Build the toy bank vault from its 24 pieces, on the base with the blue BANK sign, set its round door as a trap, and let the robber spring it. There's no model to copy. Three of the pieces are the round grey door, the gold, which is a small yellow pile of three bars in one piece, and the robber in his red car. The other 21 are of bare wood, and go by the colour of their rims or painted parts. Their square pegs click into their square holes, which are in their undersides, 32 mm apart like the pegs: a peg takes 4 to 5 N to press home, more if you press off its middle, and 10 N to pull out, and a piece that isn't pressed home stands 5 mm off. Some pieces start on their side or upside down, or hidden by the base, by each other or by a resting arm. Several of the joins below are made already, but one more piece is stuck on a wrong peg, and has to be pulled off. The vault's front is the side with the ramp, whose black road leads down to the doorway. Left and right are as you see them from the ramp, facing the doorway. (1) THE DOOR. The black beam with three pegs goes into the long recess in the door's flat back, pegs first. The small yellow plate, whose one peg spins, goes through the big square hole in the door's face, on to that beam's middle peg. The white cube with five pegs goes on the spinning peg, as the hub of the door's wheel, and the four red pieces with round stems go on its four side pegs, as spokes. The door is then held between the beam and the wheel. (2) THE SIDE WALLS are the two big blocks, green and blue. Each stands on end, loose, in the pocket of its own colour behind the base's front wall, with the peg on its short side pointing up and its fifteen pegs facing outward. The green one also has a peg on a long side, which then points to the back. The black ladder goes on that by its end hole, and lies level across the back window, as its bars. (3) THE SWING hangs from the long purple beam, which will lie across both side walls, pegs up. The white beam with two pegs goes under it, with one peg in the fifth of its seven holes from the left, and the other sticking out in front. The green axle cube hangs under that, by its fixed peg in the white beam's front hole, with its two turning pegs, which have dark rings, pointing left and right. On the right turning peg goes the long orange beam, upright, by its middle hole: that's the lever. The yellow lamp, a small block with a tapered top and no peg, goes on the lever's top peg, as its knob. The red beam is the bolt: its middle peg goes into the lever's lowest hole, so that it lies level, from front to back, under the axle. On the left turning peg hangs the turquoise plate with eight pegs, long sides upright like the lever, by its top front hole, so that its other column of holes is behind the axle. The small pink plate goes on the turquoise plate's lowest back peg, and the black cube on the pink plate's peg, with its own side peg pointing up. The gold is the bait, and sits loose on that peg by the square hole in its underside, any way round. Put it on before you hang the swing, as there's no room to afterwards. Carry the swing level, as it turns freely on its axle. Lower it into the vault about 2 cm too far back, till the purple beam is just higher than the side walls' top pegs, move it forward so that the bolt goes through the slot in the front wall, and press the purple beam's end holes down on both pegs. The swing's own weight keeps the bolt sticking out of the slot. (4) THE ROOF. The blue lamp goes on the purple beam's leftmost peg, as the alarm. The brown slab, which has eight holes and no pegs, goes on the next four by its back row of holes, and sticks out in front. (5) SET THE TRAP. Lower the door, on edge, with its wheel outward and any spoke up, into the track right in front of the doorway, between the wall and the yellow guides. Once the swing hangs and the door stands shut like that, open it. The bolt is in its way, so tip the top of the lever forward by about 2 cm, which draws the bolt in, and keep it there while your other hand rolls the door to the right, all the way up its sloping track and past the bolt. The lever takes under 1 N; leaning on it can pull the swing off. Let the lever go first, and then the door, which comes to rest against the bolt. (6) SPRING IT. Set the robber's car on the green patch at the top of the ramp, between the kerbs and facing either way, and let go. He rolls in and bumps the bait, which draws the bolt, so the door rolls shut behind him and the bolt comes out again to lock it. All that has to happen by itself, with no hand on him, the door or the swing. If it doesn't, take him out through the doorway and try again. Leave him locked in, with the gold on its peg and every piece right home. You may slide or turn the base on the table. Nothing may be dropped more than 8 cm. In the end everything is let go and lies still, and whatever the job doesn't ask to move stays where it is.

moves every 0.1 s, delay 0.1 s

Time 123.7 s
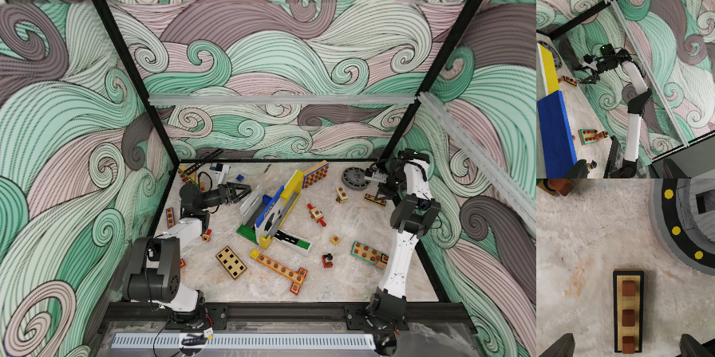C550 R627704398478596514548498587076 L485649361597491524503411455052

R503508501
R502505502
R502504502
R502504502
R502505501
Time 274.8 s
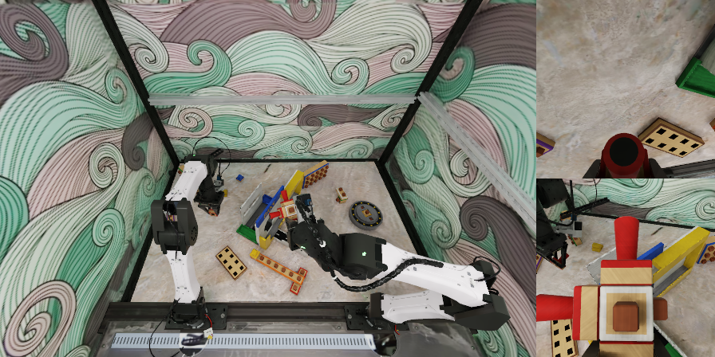C550 R519644330463546580592510537031 L445690363506598482598491483031

R490495492502485498490 L532473515510498489490
R489498493502484497490 L534470515510498488490
R489498492502482497490 L539465518513498486490
R490497494502486499490 L533470514511498488490
R489497493502485499490 L534469511510498487490
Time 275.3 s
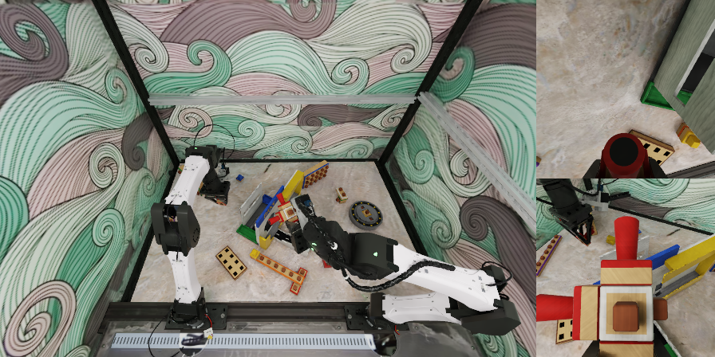C550 R518643328452548574586506551031 L454681369517598495597483482031

R488499494503483498490 L537467513511498485490
R488500494503481497490 L542463515513498483490
R488499494503485499490 L536469511511499486490
R487498494503484499490 L537467508510499485490
R486500495503483499490 L540465509511498483490
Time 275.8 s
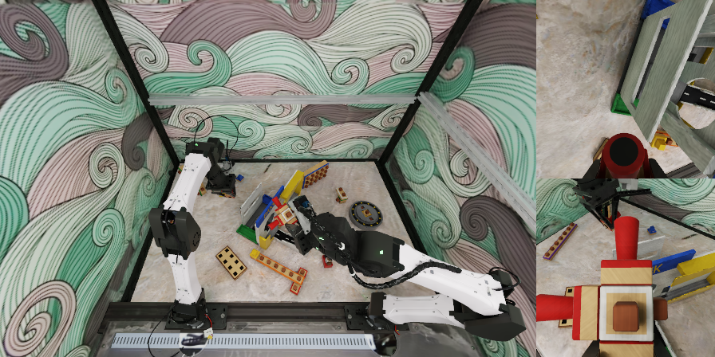C550 R517643327443549566577502564031 L464672371529596504594473482031

R487501496503481498490 L545461509512498481490
R488500496503484499490 L538467508510499484490
R487501496503483499490 L540466505509498482490
R487503497503482499490 L543466503508498481490
R487505499503480499490 L548464500508497478490
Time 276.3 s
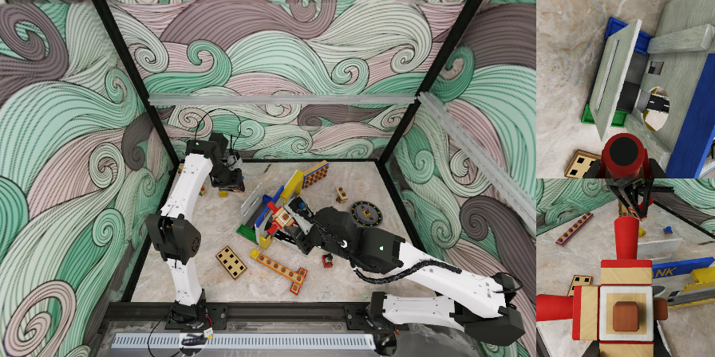C550 R516645327436551557565497576031 L474663371542590512590461481031

R487507499503478499490 L552467492506497476490
R486509498503476499490 L552472487502497475490
R485509498502476499490 L548476489501497476490
R486512496502474499490 L547482486498497476490
R487515495502472498490 L546488482496496476490
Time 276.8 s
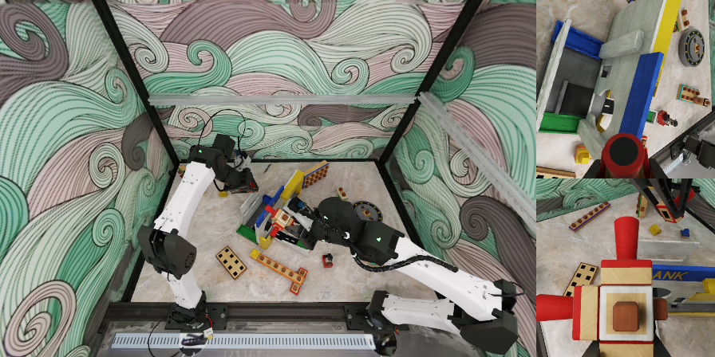C550 R516649329429554545550494587031 L488655364559579516581443485031

R489513494502476499490 L539490485496497479490
R491515491502474500490 L537490483495497480490
R494518488502471500490 L537491482495497479490
R498521486502469500490 L536495475493498480490
R500522483501467501490 L534495473492499480490
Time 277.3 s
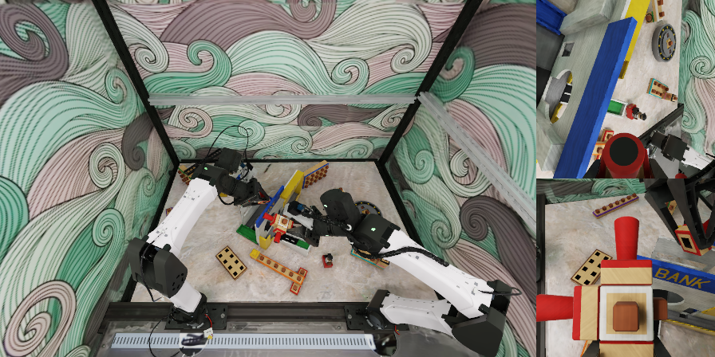C550 R516655330422556528527491596031 L498658353571570512570429497031

R502522476500467502490 L531492477494500481490
R503521474499468503490 L528492478494500482490
R503518472498470505490 L526492480495501484490
R504515473498473506490 L524491482496502485490
R504511476497476507490 L522489486499502487490
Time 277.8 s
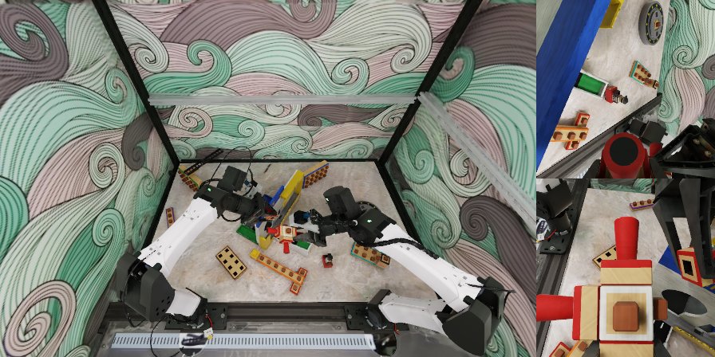C550 R519662325417555503495488599031 L505662340580560505559420509031

R504508478496478508490 L520489488500502489490
R502506482496481509490 L519488490501502491490
R501505483495483509490 L518487492502502492490
R500503487495486508490 L516488493502502493490
R498500491495488507490 L515490494502502494490
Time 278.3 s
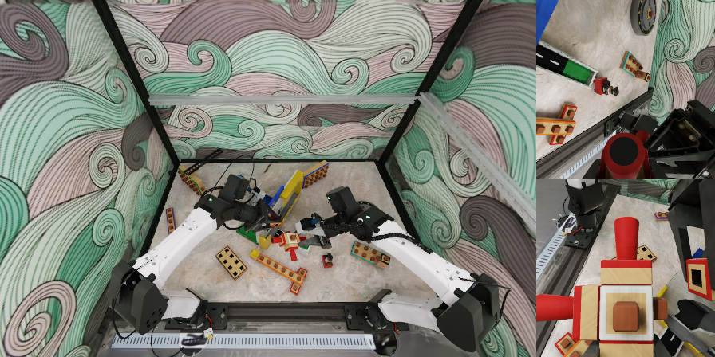C550 R521664322414550490481487597031 L508662335583556504555417511031

R498500493495491505490 L513491497503502495490
R496498495495493505490 L512491500503501495490
R495494498495494505490 L510492502503501496490
R495493499495495505490 L509492503503501496490
R495493502495496504490 L509492503503501496490
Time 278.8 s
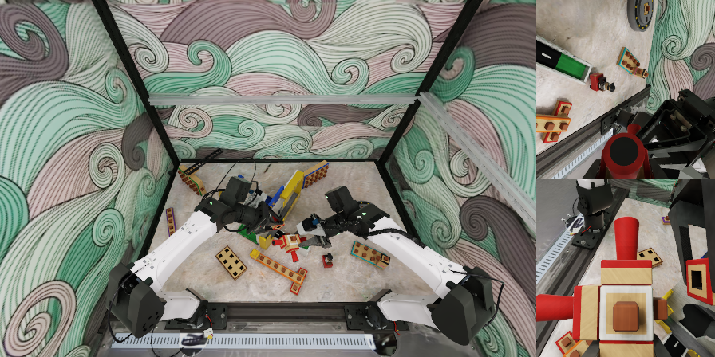C550 R521665323414549485476487596031 L509662333583555503554417512031

R495494501495496504490 L509492503503501496490
R495494501495496504490 L509492503503502496490
R496495498495496504490 L509492503504502496490
R497495496495496504490 L509492503504502496490
R497494495495496504490 L509492503504502496490
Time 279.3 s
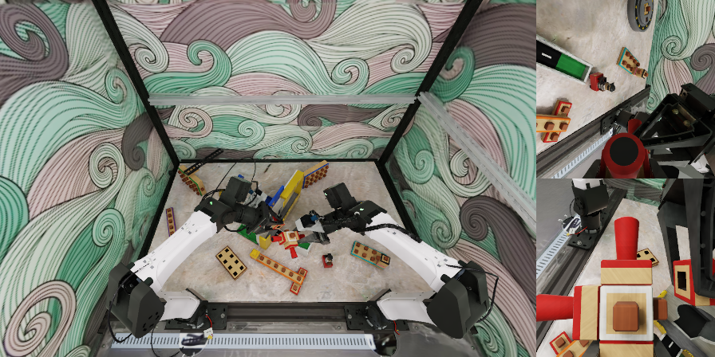C550 R521665325414549485476487596031 L509662333584555503554417512031

R497494495495496504490 L509492503504502496490
R497495495495496504490 L509492503504502496490
R497495495495496504490 L508493503503501497490
R497495495495496504490 L506495502502501497490
R497495495495496504490 L504497502
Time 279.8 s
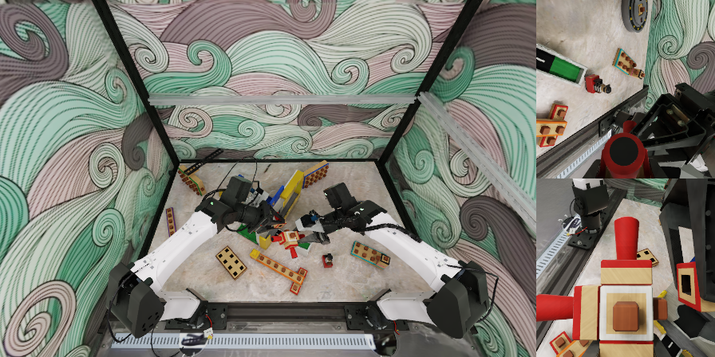C550 R521665325414549485476487596031 L511660333585553504553415509031

R497495495495496504490 L503498501
R497495495495496504490 L502499500
R497496495496496503490
R498496496497497503490
R499497497498498502490
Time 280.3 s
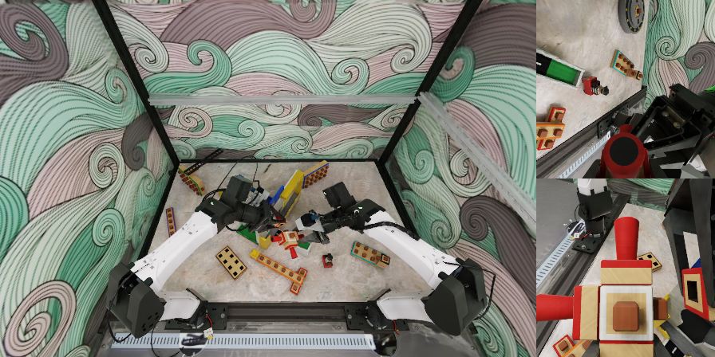C550 R520664324413546481474489596031 L511660334585552505552415508031

R499498497
R499499498
hold
hold
L503501498
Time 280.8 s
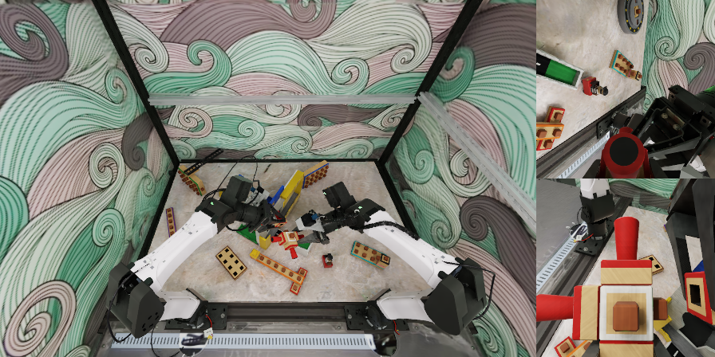C550 R520664324413545481473489596031 L511659334585552505552415508031

L504502496499502500490
L504503496499502500490
L504504496498503499490
L504505496498502499490
L505506496498503499490
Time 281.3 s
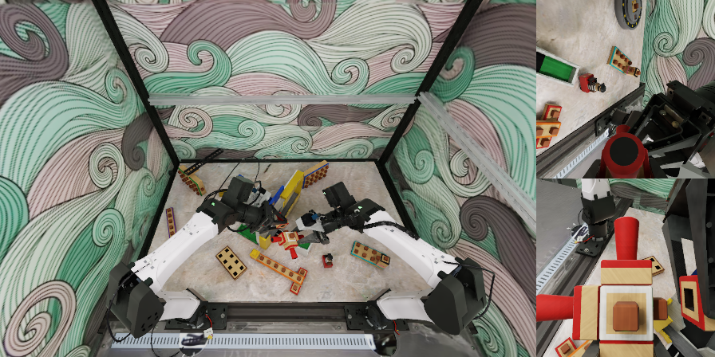C550 R520664324413545480473490596031 L513659332586551502551414507031

L506506496498503500490
L505505496
L504504498
L502503499
L501503501
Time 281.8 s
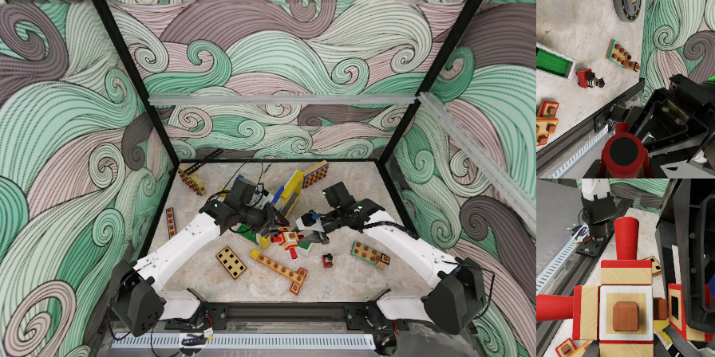C550 R520664324413545480473490596031 L514660331586550500550414507031

L500503501
L500503501
L500504501
L500504501
L500504501
L500503501
L500503501
L500503500
L500503501
L500503501
L500503501
L500503500
L500503500
L500503500
L500502501
L500502501
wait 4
L500501498
L500500497500499501490
L500500497
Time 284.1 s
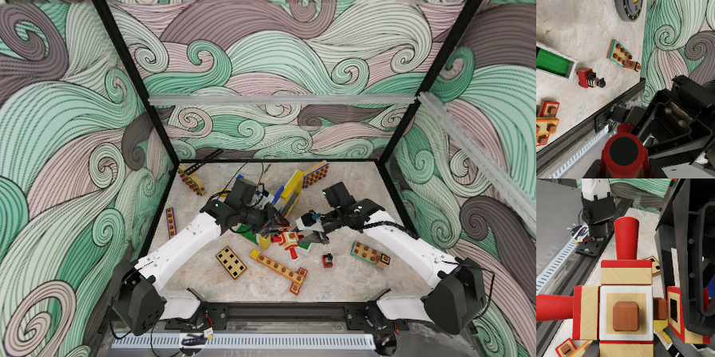C550 R520664324413545480473490596031 L515661331586551499551414508031

L499499498
L498499499
L498499500
L498498500
L498497500
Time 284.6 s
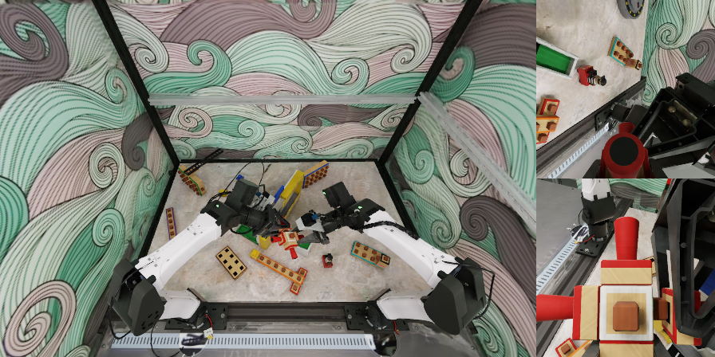C550 R520664324413545480473490596031 L515662330586551498551414508031

L498497500
L498497500
L498497500
L498497500
L498497500
L498498500
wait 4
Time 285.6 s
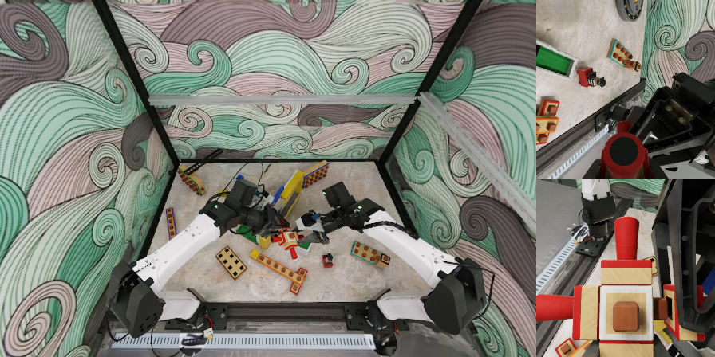C550 R520664324413545480473490596031 L514661330586551500551415508031

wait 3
L501500499
L501500497
L501500497
L501499496
L501499496501499499490
L502499495
R500499504502501500490 L502500491498501499490
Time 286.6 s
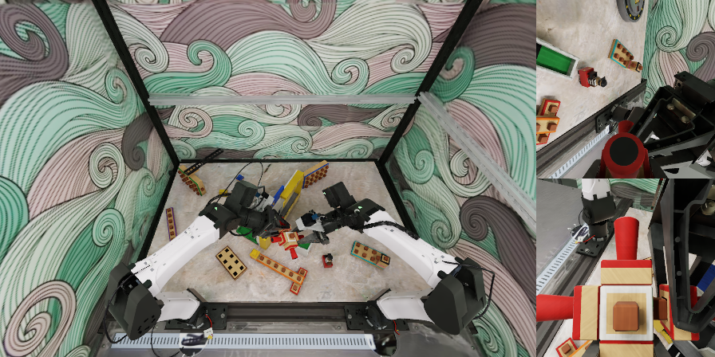C550 R520664323413545480473490596031 L515661329586551501551414507031

R500499508504502500490 L502501488496503499490
R500499511505503500490 L502501486495504499490
R499498515507504500490 L502502482494506499490
R499497518508504500490 L502502477492507499490
R499497521510505500490 L503503473491509499490
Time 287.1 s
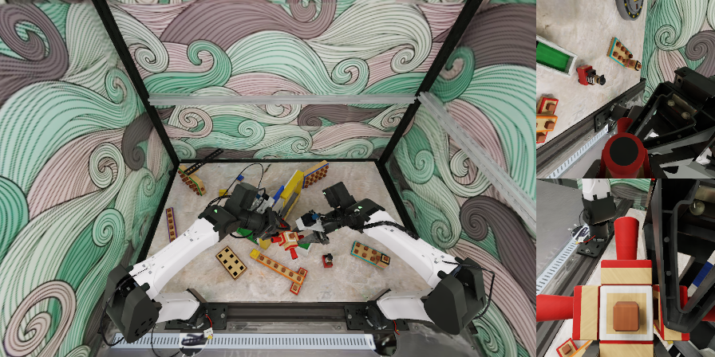C550 R520664323413545479473490596031 L515661328586551501551414508031

R499496525512506500490 L503503469489510499490
R499496528513507500490 L503504466488511499490
R499496528513507500490 L503503467488510499490
R498496527513507500490 L503503468488510499490
R499497522510505500490 L502503475491508499490
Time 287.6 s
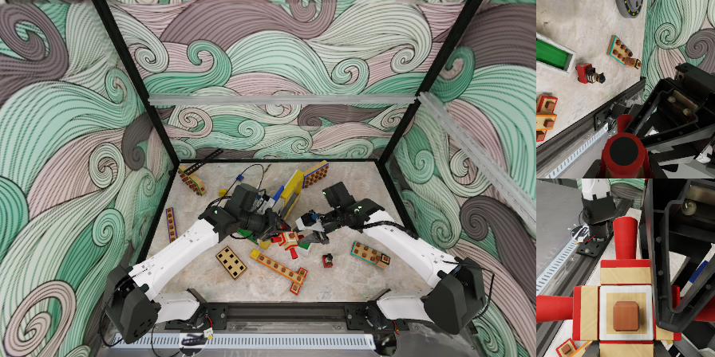C550 R520664323413545480473490596031 L515661327586551500551414508031

R499497517508504500490 L502502480493507500490
R499498514507503500490 L502502484494505500490
R499498513507503500490 L502501484494505500490
R500498511506503500490 L501501487495504500490
R500498508504502500490 L501501490497503500490
R500499506503502500490 L501500493498502500490
R500499503502501500490 L501500496499501500490
R500500501501500500490 L501500499500500500490
R500500500 L501500500
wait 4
L501500500500500500523
L501500500500500500523
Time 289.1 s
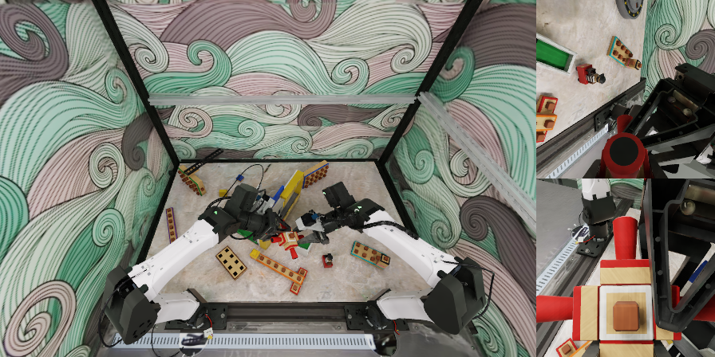C550 R520664323413545479473490596031 L515661327586551501551414508031

L500500500500500500520
hold
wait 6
R506502503499503499490 L493496504
R511504507499506498490 L487492506
R519507511497509497490 L479487509
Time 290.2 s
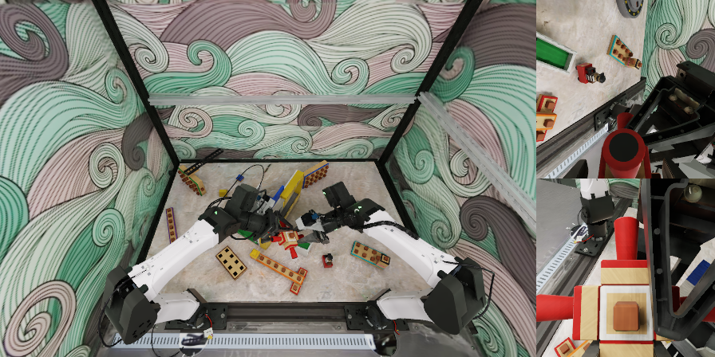C550 R520664324413545481474489596031 L515662327586551501551415508052

R524511513496512496490 L475480509
R531514517494515494490 L474478507501503499500
R535516517493517493490 L475480503500504500500
R538517518492518493490 L479484500499505500500
R539520517491519492490 L482487499499505499500
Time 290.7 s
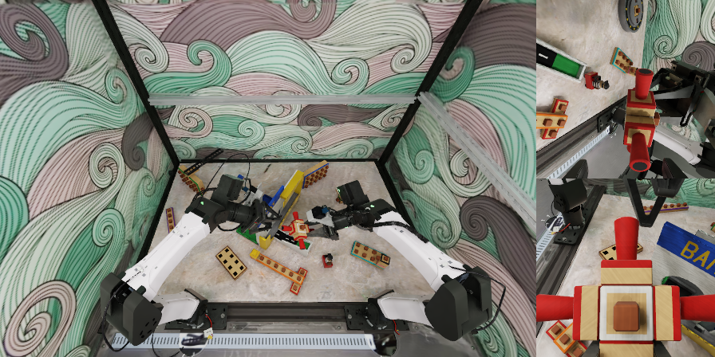C550 R533667333413549499494492600031 L504655333586552505551414508052

R530517511492515494490 L488492498498505499500
R530517511491515494490 L494496497498505499500
R532517512491516494490 L499496496498505499500
R528515510492514495490 L501496497499504499500
R530516511492515494490 L501495499499503499500
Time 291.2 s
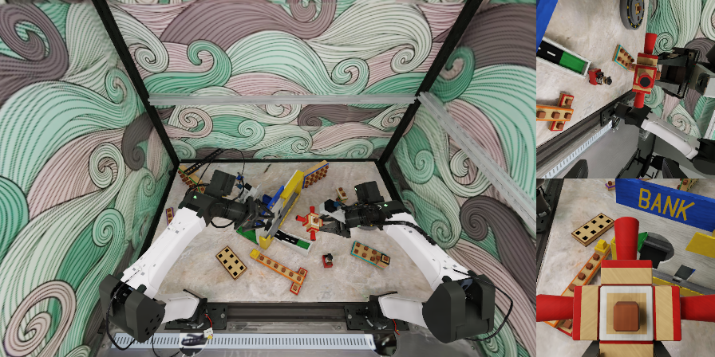C550 R545671340417555513514497599031 L501654333585552502552415508052

R532517512492516494490 L501494500
R528515510492514495490 L501494500
R531517512492515495490 L501495500
R532518513491516495490 L501495500
R528517511491514495490 L502495500
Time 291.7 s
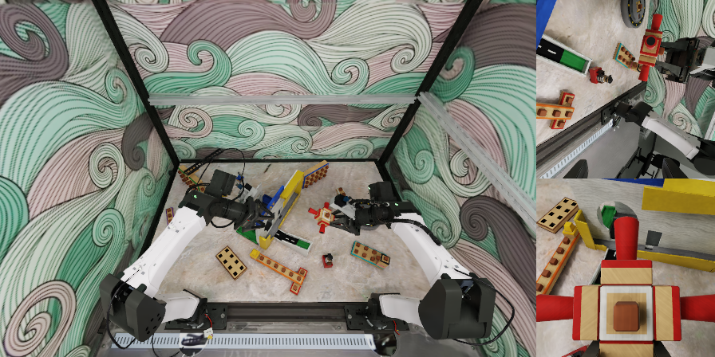C550 R557674347425561527534500594031 L501654332585553502552415508052

R531520513490516495490 L502495500
R533521515490517495490 L502495500
R528518514492515496490 L501495500
R531518517492516495490 L502495500
R533518519493517495490 L501496500
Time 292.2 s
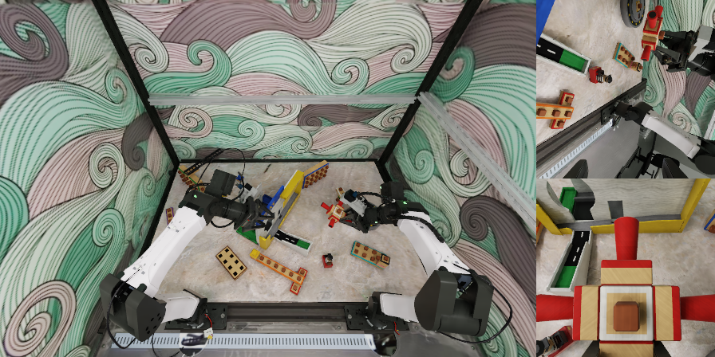C550 R571680353437568537554504584031 L501654332585552501552415508052

R529516517494515495490 L501496500
R533515520494516495490 L501496501
R535514522495517495490 L501496501
R531512520495515495490 L501496501
R535512522496517495490 L501496500
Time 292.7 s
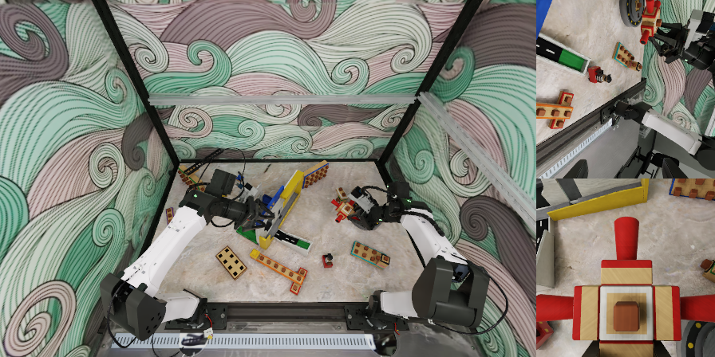C550 R582685358448574543569506572031 L501654332585552501552415508052

R536511523496518494490 L501496500
R529509520497514495490 L500497500
R532510521497515495490 L500498500
R533511522497516495490
R537512523496517495490
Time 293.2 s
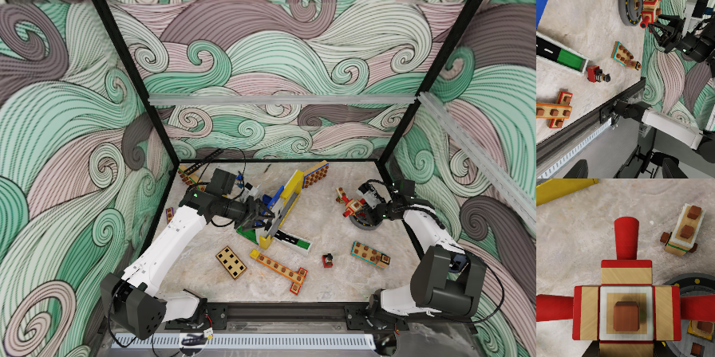C550 R593689364461579548581505558031 L501653332585552501552415508052

R537513522496518494490 L500498501
R534512520497516494490 L500498501
R531511518497515495490
R529511517498513496490
R526511515498511496490
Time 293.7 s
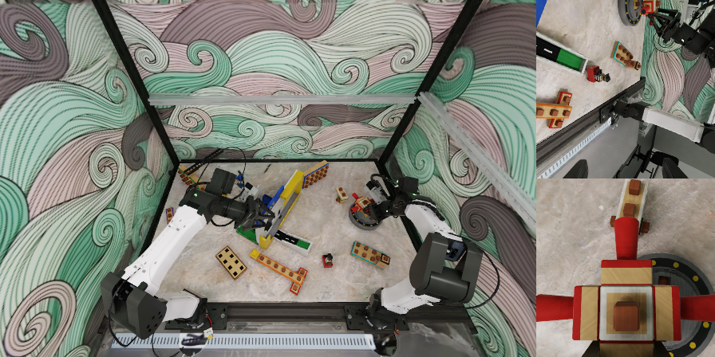C550 R604694369475583549591502542031 L501653332586552500552415508052

R519508511499508497490
R515509508500505497490
R512509506500504498490
R510509505500503499490
R508512503
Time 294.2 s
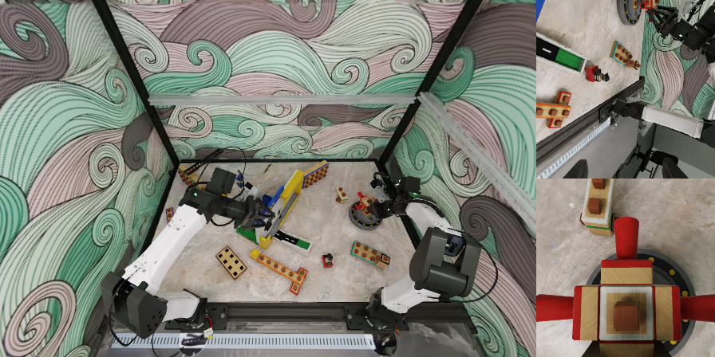C550 R610696372481584551594500535031 L501653333586551500551415508052

R507514501
R506514500
R506516498
R505517498
R504516499
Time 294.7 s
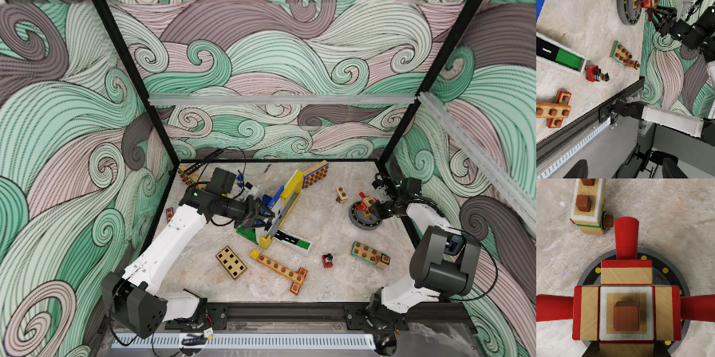C550 R612698372483584551594499533031 L501653333586551500551414508052

R503514500
R502511500
R502509500
R501509499
R501509499
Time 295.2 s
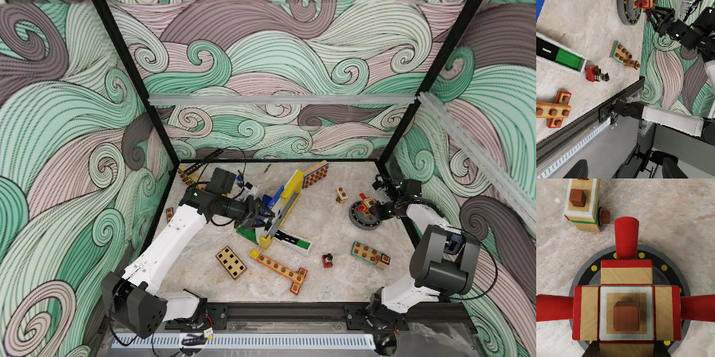C550 R613699372483584551595499533031 L501653333586551500551414508052

R501509499
R501509499
R501509499
R501509499
R500509499
R500506500
R500502500
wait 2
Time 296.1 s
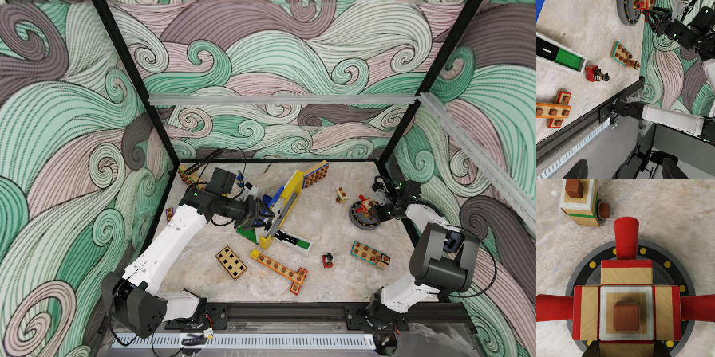C550 R613701371482585550594500533031 L501653333586551500551415508052

R501502500
R502504500
R502506499
R502507499
R501506499
R501506499
R500504499
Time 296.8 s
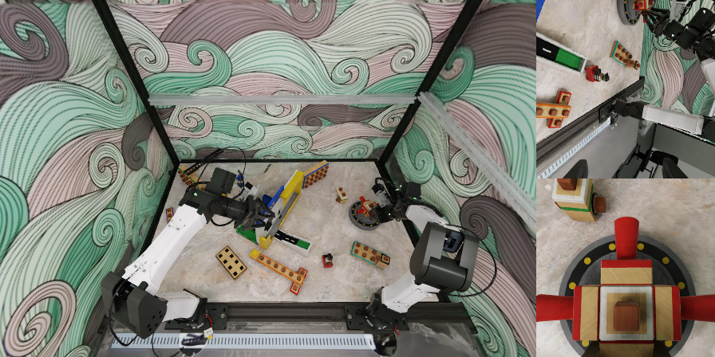C550 R614703371483585550595500533031 L501653333586551500551415508052

R500503500
hold
hold
hold
hold
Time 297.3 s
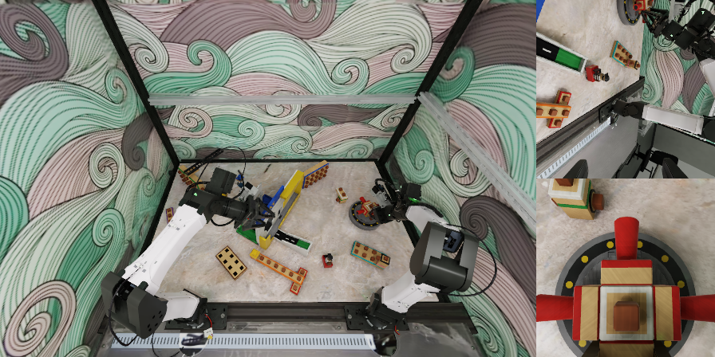C550 R614704371483585550594500533031 L501653333586551500551415508052

hold
hold
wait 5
R499501500
R498503500500499499490
R498503500
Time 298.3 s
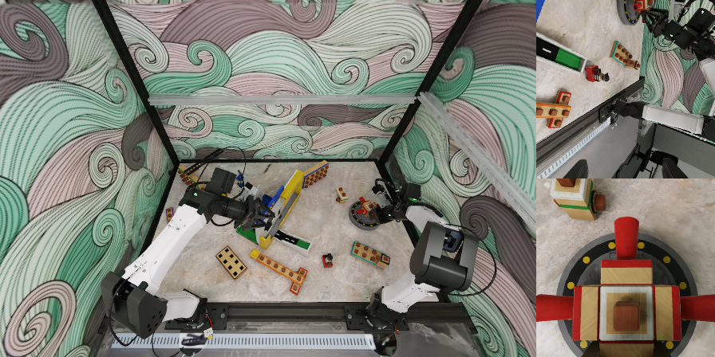C550 R614704371482585550594500533031 L501653333586551500551414508052

R499502500
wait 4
R500502500
hold
hold
hold
